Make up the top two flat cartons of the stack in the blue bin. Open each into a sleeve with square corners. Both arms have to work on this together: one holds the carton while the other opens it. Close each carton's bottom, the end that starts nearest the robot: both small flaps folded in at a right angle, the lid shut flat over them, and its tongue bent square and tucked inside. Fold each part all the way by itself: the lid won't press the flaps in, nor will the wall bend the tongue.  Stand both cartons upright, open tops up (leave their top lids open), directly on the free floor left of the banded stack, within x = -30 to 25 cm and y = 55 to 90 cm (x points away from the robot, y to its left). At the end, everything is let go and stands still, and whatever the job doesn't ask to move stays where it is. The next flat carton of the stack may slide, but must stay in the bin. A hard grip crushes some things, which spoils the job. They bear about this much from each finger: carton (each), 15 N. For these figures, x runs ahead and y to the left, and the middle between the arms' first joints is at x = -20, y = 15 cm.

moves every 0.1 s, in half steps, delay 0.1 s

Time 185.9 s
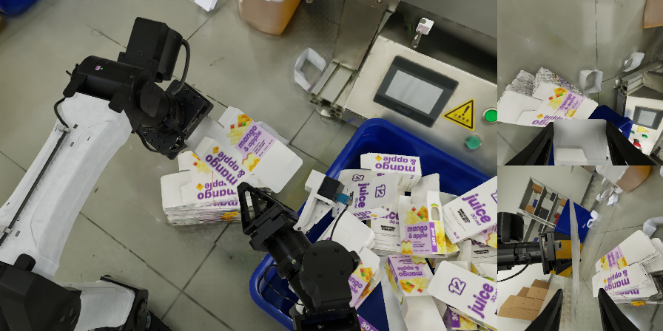C562 R500644317448507585541589518044 L479649347528590533562457566063

R498492504
R498494504
R498496504
R500496503
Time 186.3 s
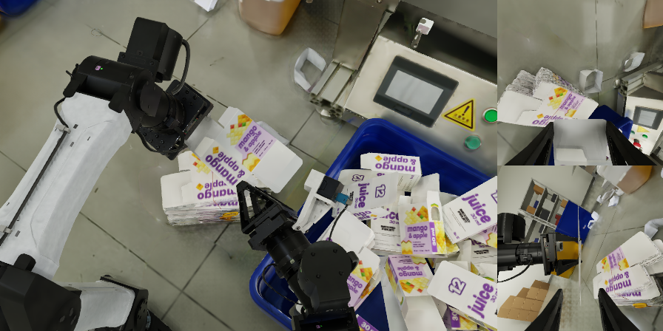C562 R500643318448506585541589519044 L479649347528590533562457566063

hold
hold
hold
hold
R499502498500500500461
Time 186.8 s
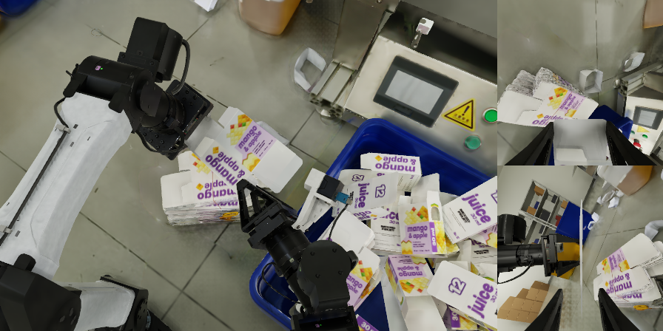C562 R500643318449506586541589519044 L479649347528590533562457566063

R500502497500500500461
R500502497500500500481
hold
L500500500495504494500
